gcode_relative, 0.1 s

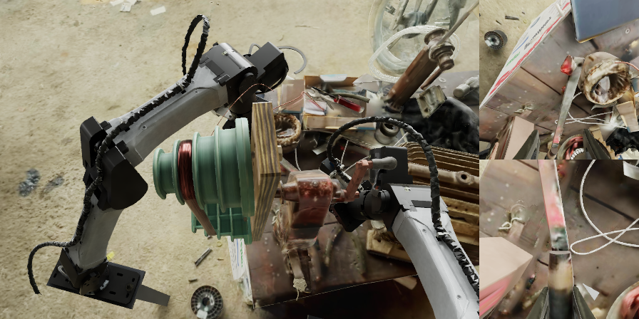R 273 -207 103, 24 30 -92, 77 -64 -1, 24. L 376 12 169, 13 -18 -97, 92 -34 19, 46. Camera -10 -48 790, 45 11 -89, 24 -97 0

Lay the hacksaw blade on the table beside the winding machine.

T1 G91 G1 X5.6 Y0.0 Z-0.2 A-0.4 B0.2 C1.3 S0.0
T2 G91 G1 X0.1 Y-3.5 Z-0.7 A-0.1 B-0.1 C0.0 S44.6
